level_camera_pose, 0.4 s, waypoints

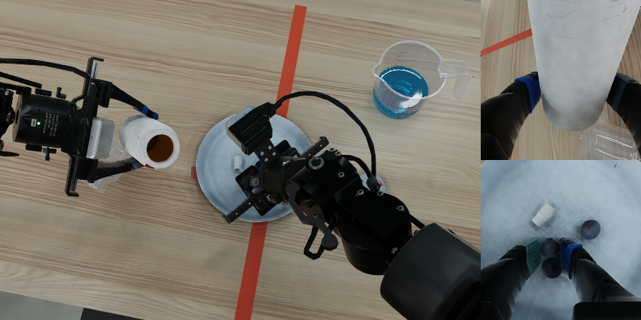R 19 641 246, -35 84 41, 77 0 64, 14. L -121 564 265, 84 53 8, -22 47 -85, 50. Camera 656, 0 92 39, 100 0 0
R505660311465584541577500564014 L470641316584553508478547415050

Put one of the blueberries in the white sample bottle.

R505657312465584541577500564009 L470641316584553508479547415025
